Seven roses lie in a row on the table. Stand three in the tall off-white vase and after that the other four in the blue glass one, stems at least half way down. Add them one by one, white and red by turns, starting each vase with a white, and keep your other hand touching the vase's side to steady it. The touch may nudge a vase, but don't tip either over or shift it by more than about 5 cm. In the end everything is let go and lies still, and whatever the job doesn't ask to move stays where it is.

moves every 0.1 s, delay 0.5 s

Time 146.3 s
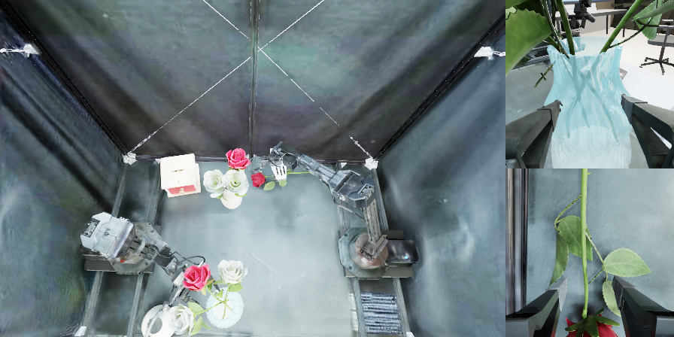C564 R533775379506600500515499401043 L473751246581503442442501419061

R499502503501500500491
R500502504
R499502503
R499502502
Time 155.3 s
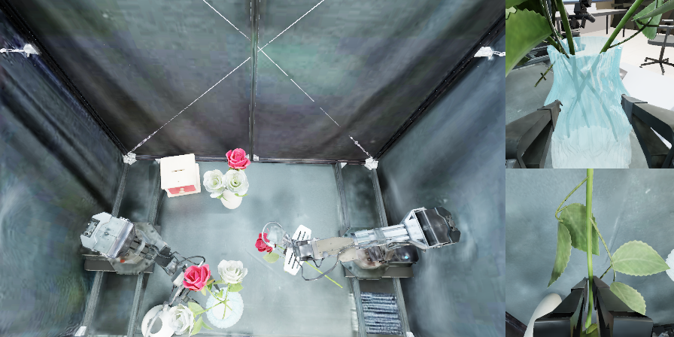C564 R533739289474595515459503409002 L473751246581503442442501419061

R502499496503502503499
R501503502
R501504503
R502505502
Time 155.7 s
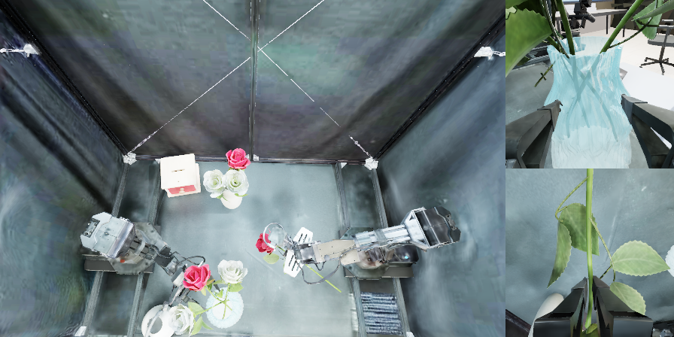C564 R533738286470594519450502413002 L473751246581503442442501419061

R502505501
R501504501
R500503501
hold
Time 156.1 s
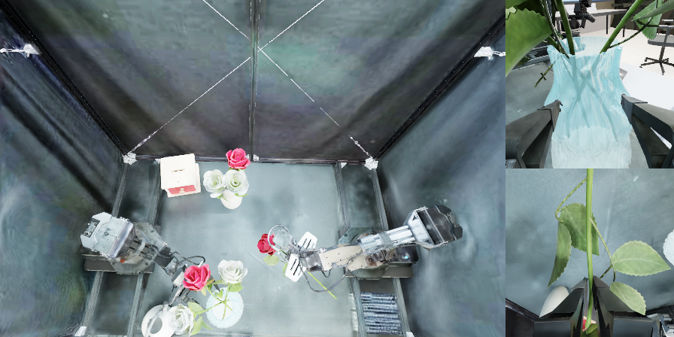C564 R534736285468592521448501414002 L473751246581503442442501419061

hold
hold
hold
hold
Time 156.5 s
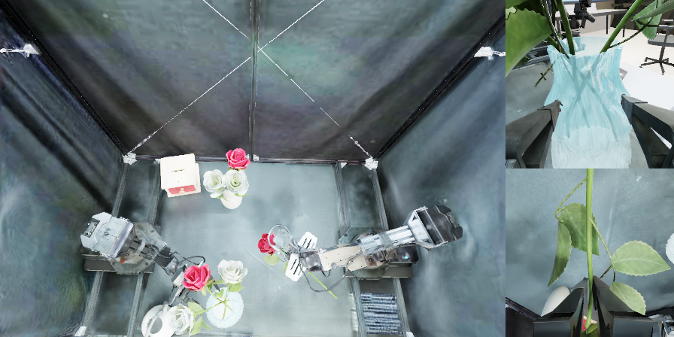C564 R534737285468592522448502414002 L473751246581503442442501419061

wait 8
R487482490502496506499
R474465480505493511499
R465451472506491516499
R463448470506491517499
R462446471506491518499
R462445472507491518499
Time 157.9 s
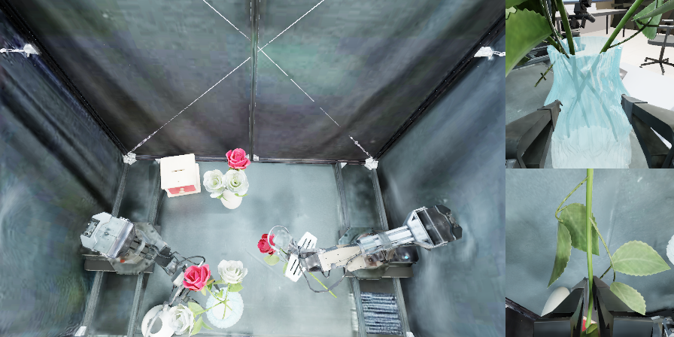C564 R534737285468592522449503414002 L473751246581503442442501419061

R462445472507491518499
R462445471507491518499
R463444472506491518499
R463443472506490518499
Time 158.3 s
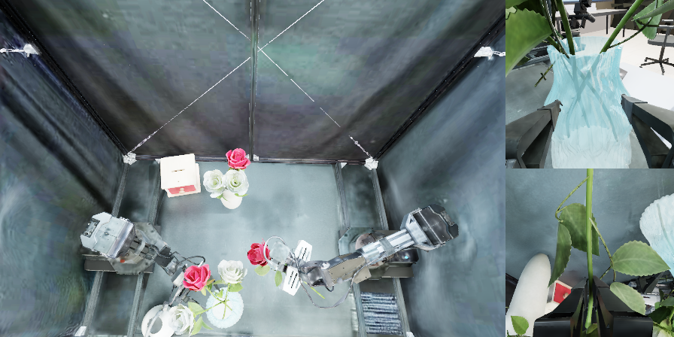C564 R521721275448582524459501409002 L473751246581503442442501419061

R463443471506490518499
R463443471506490518499
R464442472506491518499
R465441471506491519499
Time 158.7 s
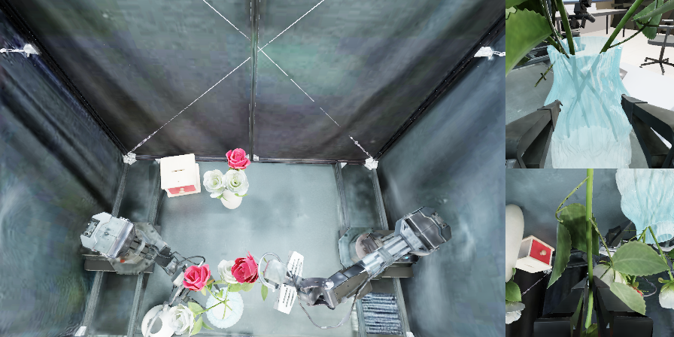C564 R508704264430568524469502405002 L473751246581503442442501419061

R465441472506491519499
R466440472506490519499
R474455479504492515499
R483471486502495511499
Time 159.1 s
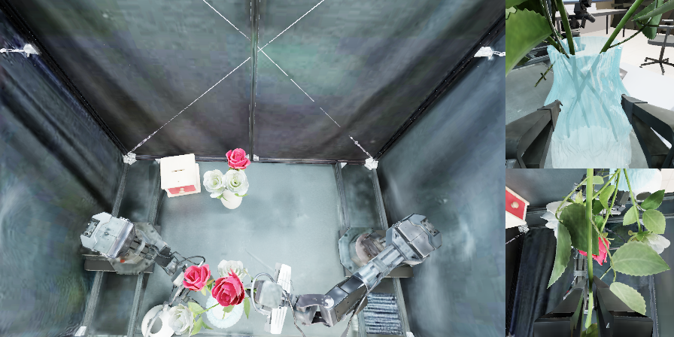C564 R495687254416551520481506402002 L473751246581503442442501419061

R488480489501496508499
R489482491501497508499
R489483491501497508499
R490482492502497508499
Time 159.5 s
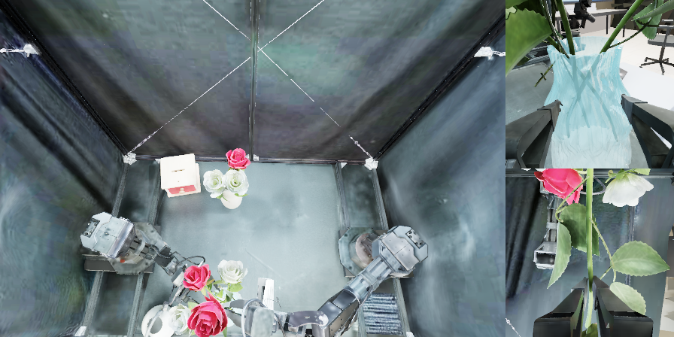C564 R484673245407534514489510401002 L473751246581503442442501419061

R491481492501497508499
R494484496500498506499
R499491499500499504499
R502497501500499503499
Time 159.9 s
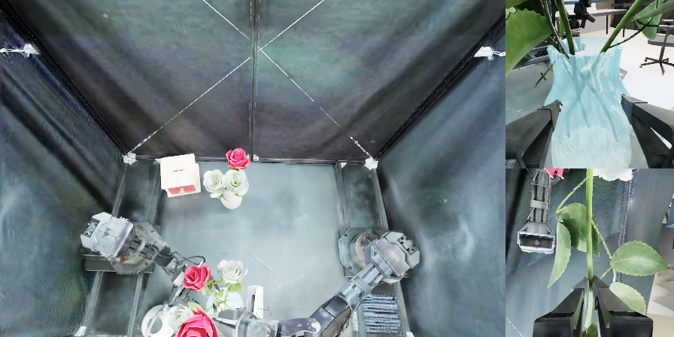C564 R478669240404526510493513401002 L473751246581503442442501419061

R503503501
R504504501
R506500503499500503499
R507498504499500503499
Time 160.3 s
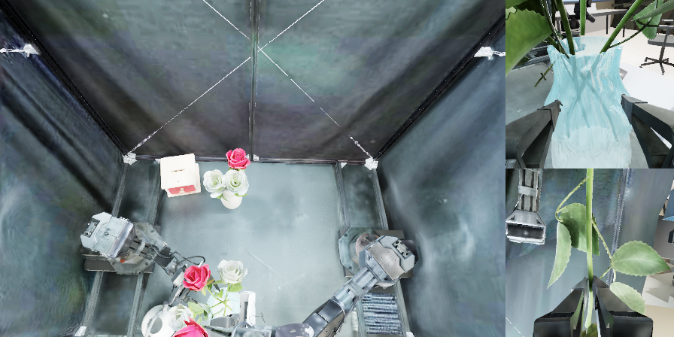C564 R474668237402521508495515401002 L473751246581503442442501419061

R508497503499500503499
R508493501498500503499
R508493501499500503499
R508494501499499503499
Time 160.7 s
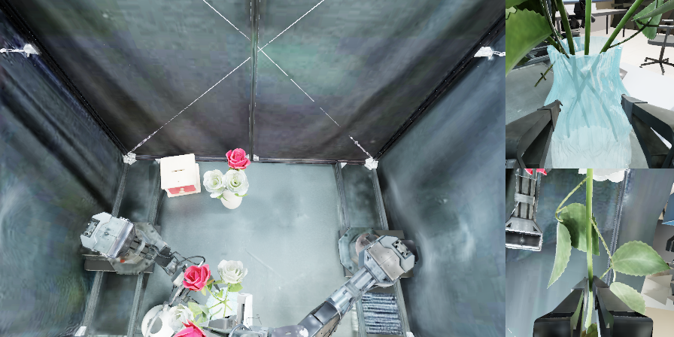C564 R473675236403521508495517401002 L473751246581503442442501419061

R507497501500499503499
R507496501500500503499
R507497502
R507498500499500503499
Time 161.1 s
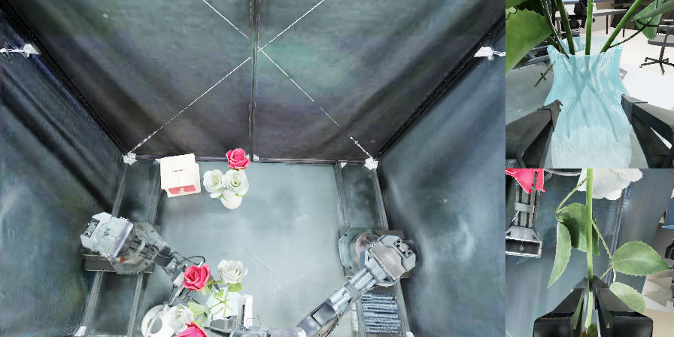C564 R473681235403521509495518402002 L473751246581503442442501419061

R506499501500500503499
R506494501
R506495501
R505497500500500502499
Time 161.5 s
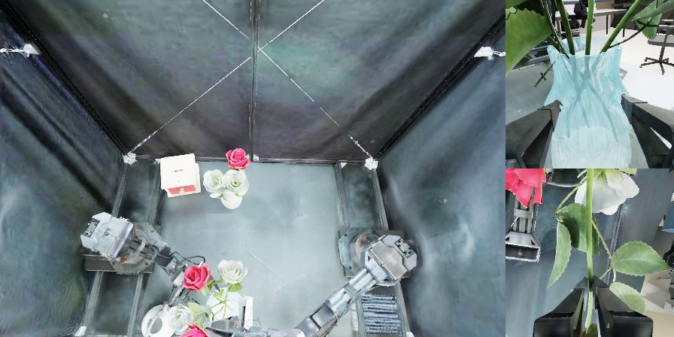C564 R474685235403521509495519402002 L473751246581503442442501419061

R505500500
R505502500501500502499
R504503499
R503504499501500502499
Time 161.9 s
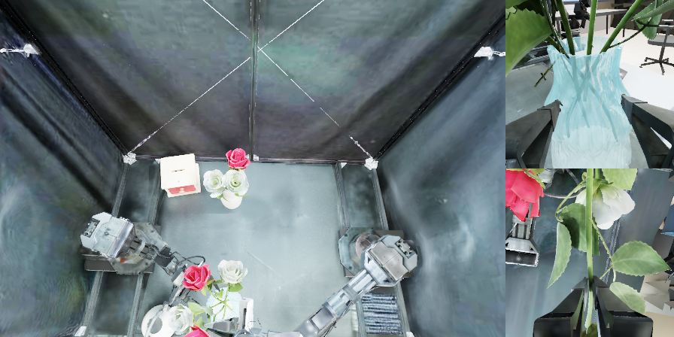C564 R474691234403520510495521402002 L473751246581503442442501419061

R503507498
R503504499
R502504501501500501499
R502506500502500501499
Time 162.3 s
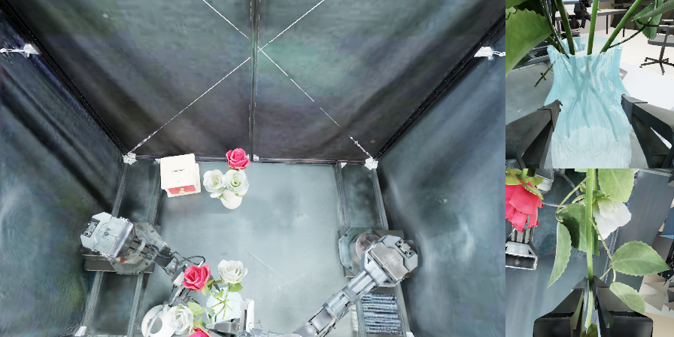C564 R475694233402520510495523403002 L473751246581503442442501419061

R501509500502500501499
R502509500502500501499
R502508500502500501499
R501509501502500501499
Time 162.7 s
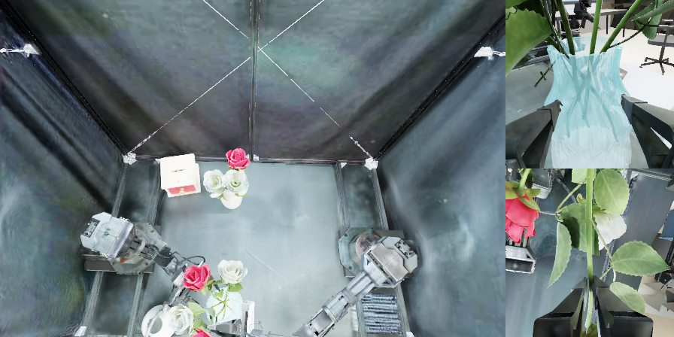C564 R475699233402519510495525403002 L473751246581503442442501419061

R501508500502500501499
R502504500
R501503501501501501499
R502503500501501501499
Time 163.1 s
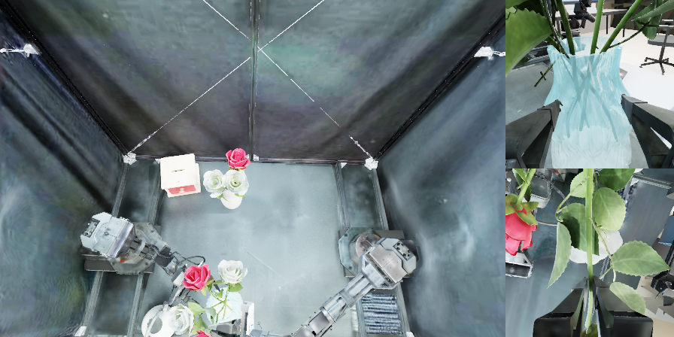C564 R475704232402519511495528404002 L473751246581503442442501419061

R501503502
R501502502501501501499
R501501502
R501499502
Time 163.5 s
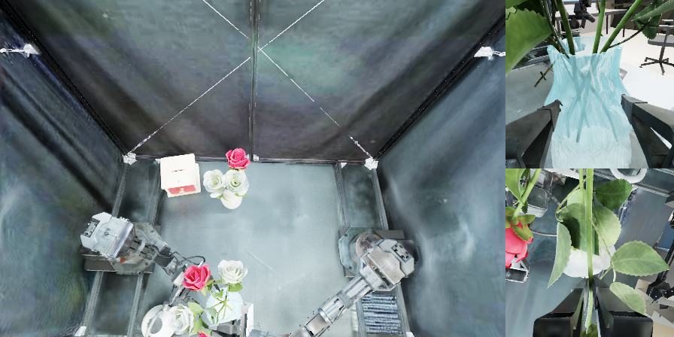C564 R475709232402519511496531405002 L473751246581503442442501419061

R501499501500500501499
R502498501
R502497502500501501499
R501498501
